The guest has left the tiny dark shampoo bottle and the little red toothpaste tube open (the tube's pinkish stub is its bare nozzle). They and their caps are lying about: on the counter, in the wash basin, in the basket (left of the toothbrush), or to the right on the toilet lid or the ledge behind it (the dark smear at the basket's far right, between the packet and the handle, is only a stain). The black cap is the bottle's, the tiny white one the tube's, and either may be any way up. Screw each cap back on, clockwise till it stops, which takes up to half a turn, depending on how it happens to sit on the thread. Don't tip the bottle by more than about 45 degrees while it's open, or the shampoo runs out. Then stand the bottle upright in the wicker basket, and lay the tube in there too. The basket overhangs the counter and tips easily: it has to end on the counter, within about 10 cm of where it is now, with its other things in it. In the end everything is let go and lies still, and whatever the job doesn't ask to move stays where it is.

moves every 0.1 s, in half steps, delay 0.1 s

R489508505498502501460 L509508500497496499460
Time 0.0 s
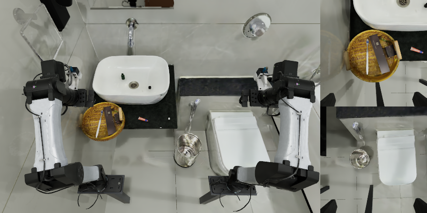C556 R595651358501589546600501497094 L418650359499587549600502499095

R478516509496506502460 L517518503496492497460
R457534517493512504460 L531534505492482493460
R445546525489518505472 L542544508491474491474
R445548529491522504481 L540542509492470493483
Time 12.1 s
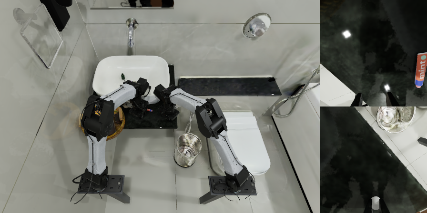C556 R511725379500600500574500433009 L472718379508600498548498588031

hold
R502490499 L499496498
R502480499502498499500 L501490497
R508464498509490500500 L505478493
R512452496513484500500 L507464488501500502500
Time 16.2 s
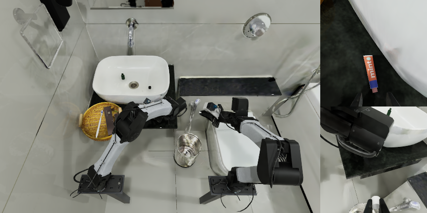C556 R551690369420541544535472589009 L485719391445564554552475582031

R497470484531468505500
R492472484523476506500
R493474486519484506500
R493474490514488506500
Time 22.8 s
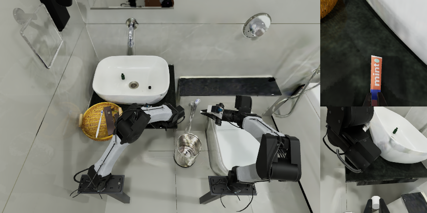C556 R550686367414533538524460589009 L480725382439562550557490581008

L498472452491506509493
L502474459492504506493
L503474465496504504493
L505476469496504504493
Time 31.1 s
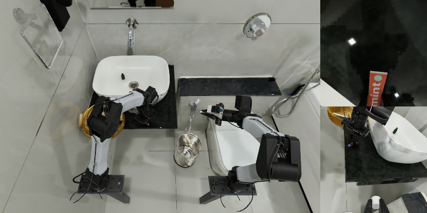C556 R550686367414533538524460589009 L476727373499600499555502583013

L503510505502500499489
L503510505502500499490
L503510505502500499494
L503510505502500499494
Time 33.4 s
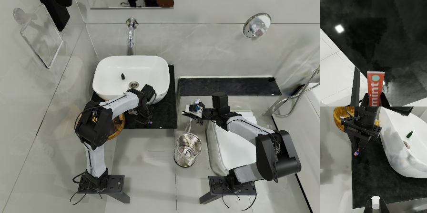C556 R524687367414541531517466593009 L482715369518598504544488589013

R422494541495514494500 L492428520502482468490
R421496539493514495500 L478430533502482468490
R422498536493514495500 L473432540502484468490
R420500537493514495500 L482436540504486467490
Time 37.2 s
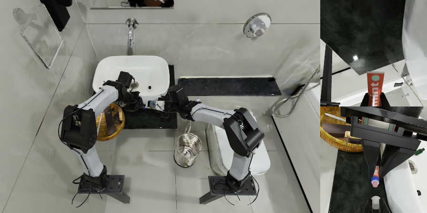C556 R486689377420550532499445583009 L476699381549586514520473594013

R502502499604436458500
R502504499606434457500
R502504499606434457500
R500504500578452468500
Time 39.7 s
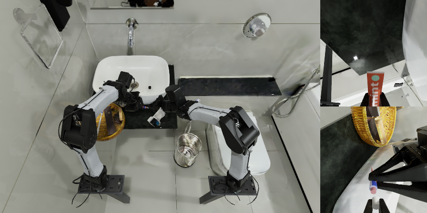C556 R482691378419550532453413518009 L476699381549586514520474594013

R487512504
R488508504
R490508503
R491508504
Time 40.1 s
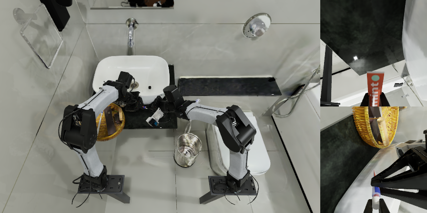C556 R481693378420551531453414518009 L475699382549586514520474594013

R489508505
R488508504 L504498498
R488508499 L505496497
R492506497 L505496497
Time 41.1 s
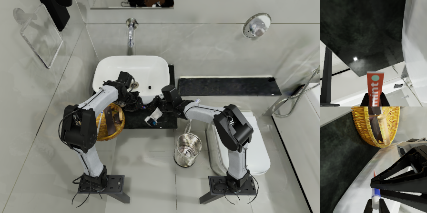C556 R479694380420551532452414519009 L475699382548587514519474595013

R496504496 L504496498
R497504495 L502496499
R498504496 L502496499
R500504496 L503496501
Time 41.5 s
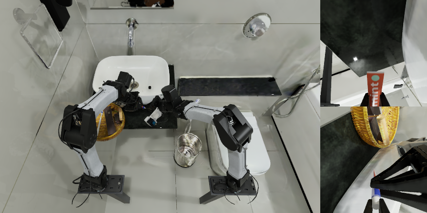C556 R479694380420551532453414519009 L475699382548587514519474595013

R500502496 L503496501
R500502496 L503496501
R500502496 L503496501
R500504496 L503496501
R500502496 L503496501
R501502497 L503496501
R500502496 L503496501
R500502496 L503496501
R501504497 L503496501
R501502497 L503496501
R501504497 L503496501
L503496501
L503496501
R501504497
R501502497470516511506 L503498501
R501502497442534522500 L503498501
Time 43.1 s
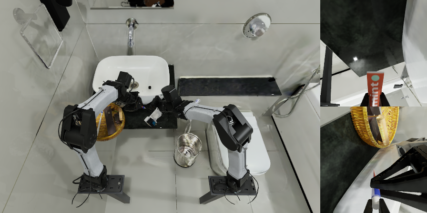C556 R479694380420550532454414521009 L475699382548587514519474595013

R501502497418550532500
R501502497404558536500
R499502498399560539500
R499500498397562540500
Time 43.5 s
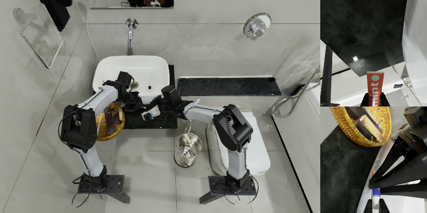C556 R479694380420551532482429568009 L475699382548586514519474595013

R499500498395564541500
R499500498393564541500
R499498498393566541500
R500498500393566541500
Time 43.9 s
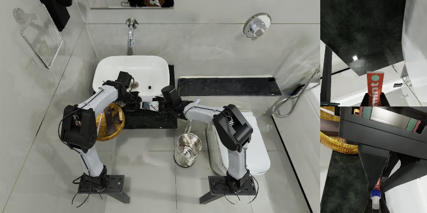C556 R479694380420551532514464592009 L475699382549586514519474595013

R500498500393566541500
R500498500393566541500
R501498502393566541500
R501498502395566541500
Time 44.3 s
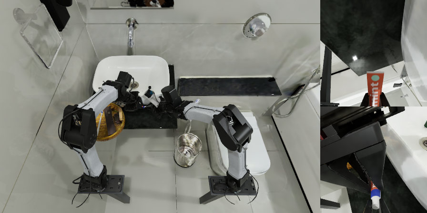C556 R479694381420551532545516588009 L475699382549586514519474595013

R502498504395568541500
R502498504395568541500
R500500500500500500500
R500500500500500500500
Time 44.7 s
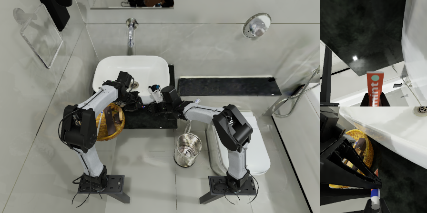C556 R479695380420552531558553562010 L475699382549586514519474595013

R501500502510494497500
hold
R501500502493504504500
R500500500487508504500
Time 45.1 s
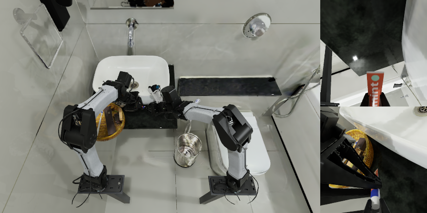C556 R479695380420551531558551564010 L475699382549586514519474595013

R500500500481512507500
R501500502478514509500
R501500502476516510500
R501500502473516509500
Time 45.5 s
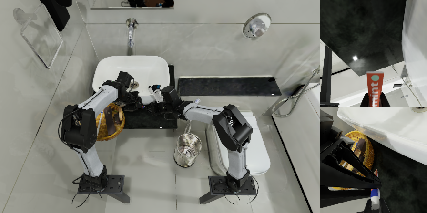C556 R479695380420551531559558557010 L475699382549586514519474595013

R501500502479514508500
R501500502485510505500
R501500502490508503500
R501500502492506502500
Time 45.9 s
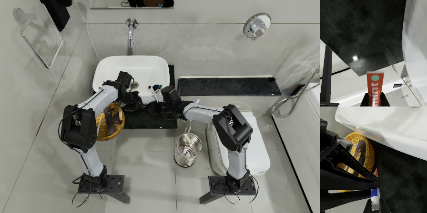C556 R479695380420551531560562551010 L475699382549586514519474595013

R501500502492506502500
R501500502494506501521
R501500502494504501521
R502498504500502500513 L496502500
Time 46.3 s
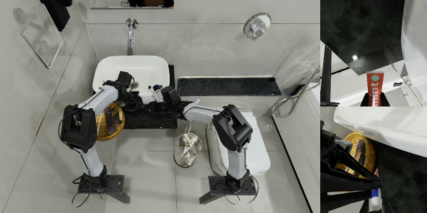C556 R479696379421554530561565545029 L476699383550585515519472594013

R497488508505500502500 L494502496
R499488512508500503500 L492504493
R503486516510502502500 L486508494496496506490
R510484515510502502500 L484510495495496507490
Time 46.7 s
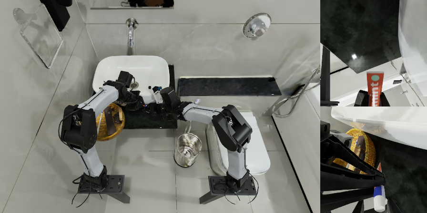C556 R478696378420553528560566545030 L477698383551584515520471594013

R514482511509502500500 L484510495495496507490
R522478505510500502500 L486510494495496507490
R531474500510500502500 L488510495496496504490
R538468497515500504522 L485504492498502505490
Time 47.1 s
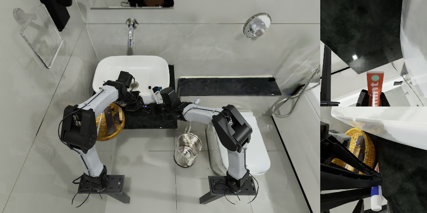C556 R480699377421554528561565546030 L476698382550586514520473594013

R538452495521498507522 L479500490499506507490
R527450496532494511512 L458492474500516513490
R517456498537492513500 L438484464501526520490
R510468502539492512500 L421476457503534525490
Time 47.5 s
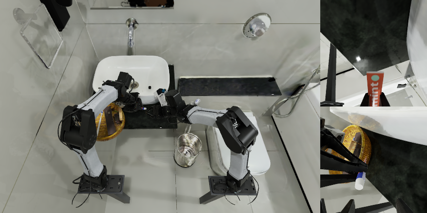C556 R485698375420551530559562552051 L472698378546588510525476594013

R506472504541492511500 L418474451504540527490
R504464507537494513500 L434482457503536523490
R502464508537494513500 L432488453499538525490
R501470506540494514500 L428492453500542527490
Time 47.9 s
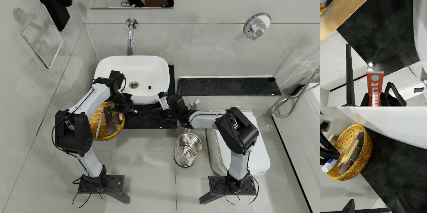C556 R485700374417545533555556562051 L461694372537593505542478588013

R501474506534496510500 L437494462500534522490
R502482504534494510500 L430500463499538525490
R500488504537494511500 L424506464498542528490
R503502501538492510500 L413514465497548530490
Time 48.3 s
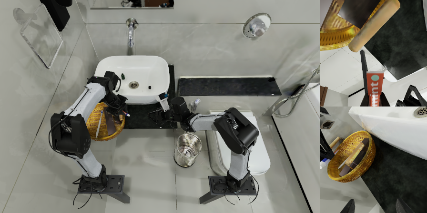C556 R486698374414536537551549571051 L452694367527596499558484580013

R504508498539492507500 L407518466498550532490
R504502498542492508500 L406522464499552534490
R502492499546492511500 L407528461497554535490
R502492499546492513500 L405530462495554536490
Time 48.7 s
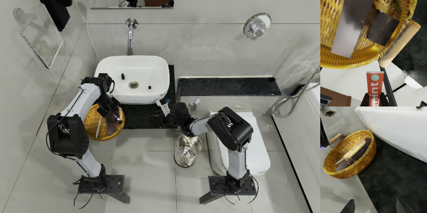C556 R486703372412528538546538580051 L439696363512599496576493565013

R502492499544492512500 L404530467495554536490
R504492498544492512500 L401534484495552536490
R504488498542492513500 L400538500498552537490
R505484502534494510500 L425532510500540527490
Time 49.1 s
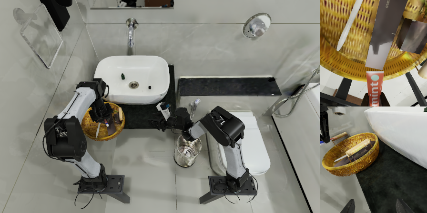C556 R486706371409517537540524588051 L424700359493600494589509544013

R506484504529496508500 L427536520500538527490
R508482503526498507500 L424540531499538525490
R508490503523498506500 L424544531497534526490
R508496503517500503500 L420554533495534527490
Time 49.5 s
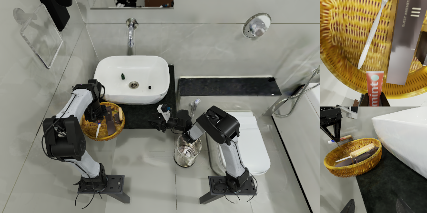C556 R485705370407511536537516591051 L415703362483599498593517532013

R509498505513500503500 L419558535495536527490
R509494505510502502500 L426554534496534524490
R509496505508502503500 L435560532497530521490
R509498505 L451562527497524517490
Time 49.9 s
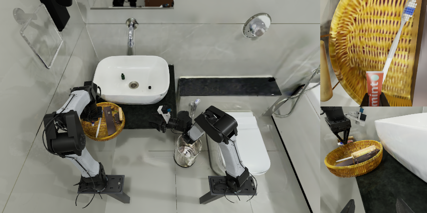C556 R485705370407508535536513592051 L405709366473596501595526518013

R509500505 L459562520496520515490
R509500505 L466554517497514513490
R504500504 L473548513497510508490
L480544510496506506490
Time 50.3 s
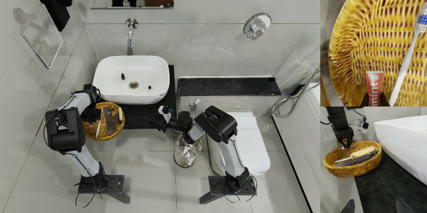C556 R486704371407507536537511592051 L401715368469595503595531511013

L484544503496504504490
L488544499496504504490
L489542496496502504490
L487540497496502504490
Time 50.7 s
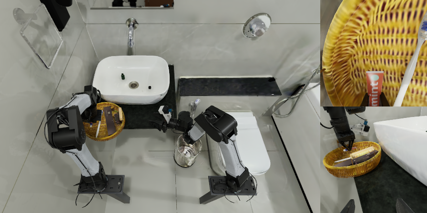C556 R486704371407507536537511592051 L401718369468595504594531510013

L488538499496502504490
L490538498
L489532496495500503490
L491528495495500503490
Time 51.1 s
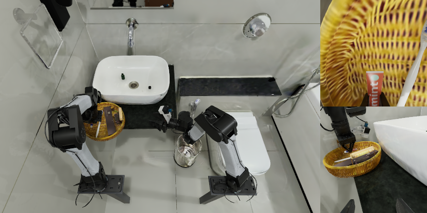C556 R486705371407507536537511592051 L400720370468595504594532510013

L490526494495500503490
L490524494495500503490
L492526493495502503490
L491524491492502502490
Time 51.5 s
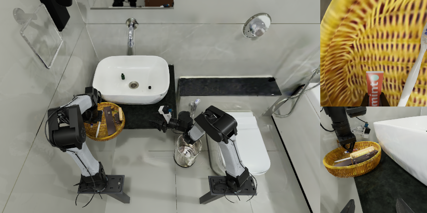C556 R486705371407507536537511592051 L400721370468595504594532510013

L492522493494500501490
L494512496
L497504499
hold
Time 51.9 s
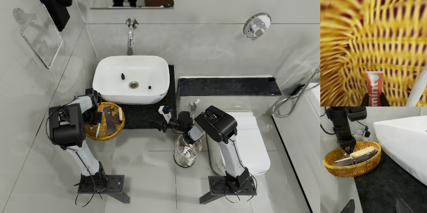C556 R486705371407507536537511592051 L399724369467594502594532509013

hold
hold
L502498499500500500514
L502498499500500500514
L502498499500500500512
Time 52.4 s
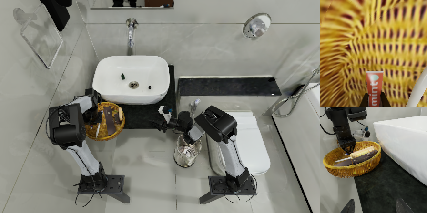C556 R486705371407507536537511592051 L399724369467594502594533509025

hold
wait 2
L504486498
L508472498
L522438494505502497509
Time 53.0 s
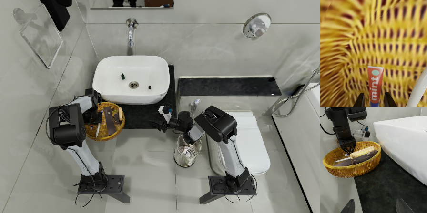C556 R486705371407507536537511592051 L399724368467594501594533509025

L532404493513502496509
L548372490531504491505
L564360484539504485500
L572374487541504480500
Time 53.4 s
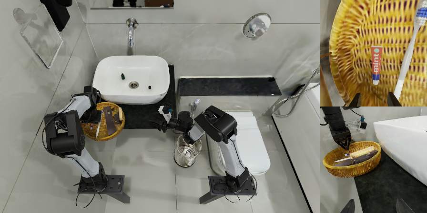C556 R486705371407507536537511592051 L404707367468594513595531510034

L575396490536504478500
L568432520525504479500
L558452550518502482500
L547458568517500485500
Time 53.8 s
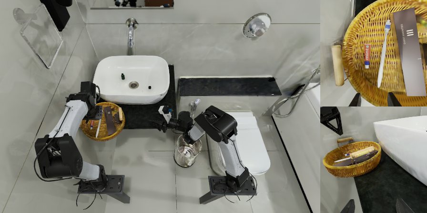C556 R486705371407507536537511592051 L413694367475593528597523511034

L542460582518500487500
L540464585516500488500
L540462594516500488500
L531470572513500489500
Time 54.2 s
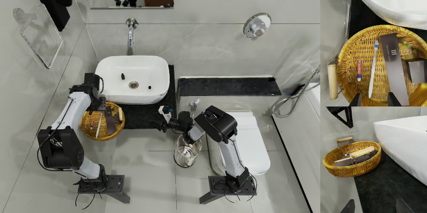C556 R486705371407507536537511592051 L417689380478592534597519512034

L532472569513500489500
L534470573514502488500
L541466591517502489500
L535472570513502491500
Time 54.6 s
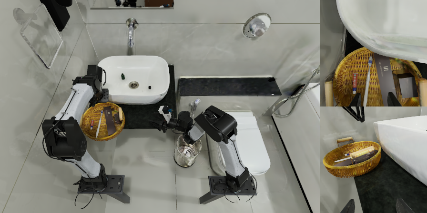C556 R486705371407507536537511592051 L420686390480590538598517512034

L535480572514502488500
L534486579514502488500
L539486597519502488500
L545494605521502488500
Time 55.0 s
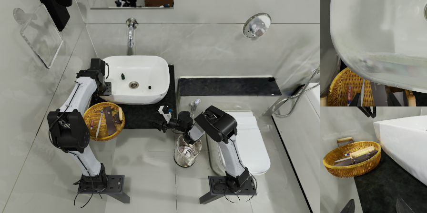C556 R486705371407507536537511592051 L423686400482589541598514512034

L545498605522504487500
L545498609522504487500
L535492585522502489500
L538492586522502489500
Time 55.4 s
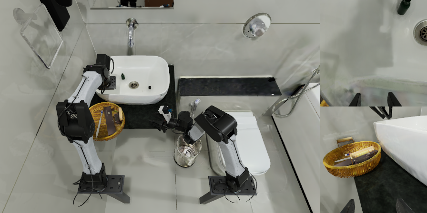C556 R486705371407507536537511592051 L427689413485588546599511512034

L542494589522502489500
L544494608525504488500
L537496584521504488500
L536500582519504488500
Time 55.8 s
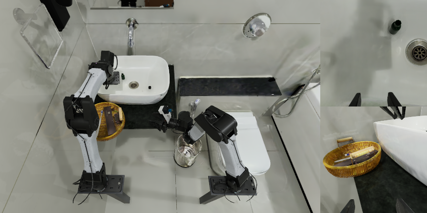C556 R486705371407507536537511592051 L430691424487585551599509511034

L539498588521504488500
L544496603525504488500
L540500581519504488500
L535506567515504490500
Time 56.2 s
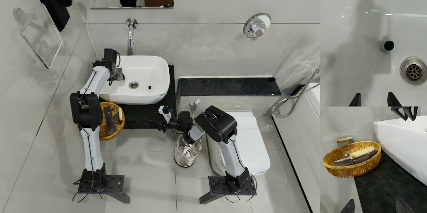C556 R486705371407507536537511592051 L433694435489582556599506511034

L529506559515502490500
L528506557515502490500
L528508553515504490500
L527504551513504491500
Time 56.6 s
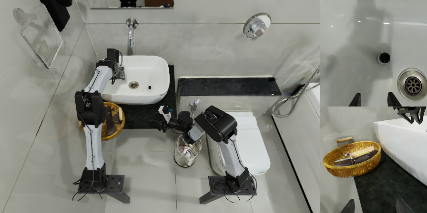C556 R486705371407507536537511592051 L434697440490581557599505511034

L527498545513504491500
L525494541514504493500
L523498533512504492500
L523500533512504492500
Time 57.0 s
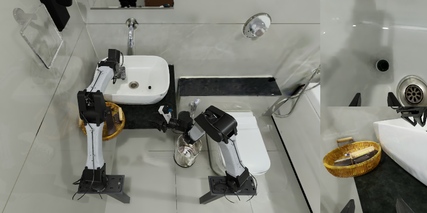C556 R486705371407507536537511592051 L434699443490581558599504511034

L523504533510504493500
L521504534510502493500
L521496530510502493500
L520490526510502493500
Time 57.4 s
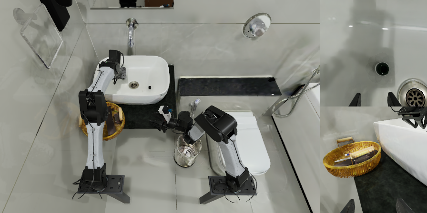C556 R486705371407507536537511592051 L435702445490581558599504511034

L520486523513504494500
L520486523511504495500
L521490521510504493500
L520490519508504494500
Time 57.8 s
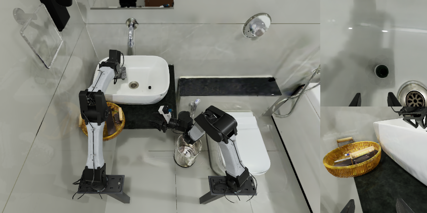C556 R486705371407507536537511592051 L435701445491580559599503511034

L518492518508502494500
L514494515507502496500
L509496509
L502498504
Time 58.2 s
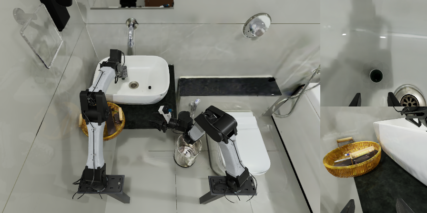C556 R486705371407507536537511592051 L437700448493578562600501510034

hold
hold
hold
hold
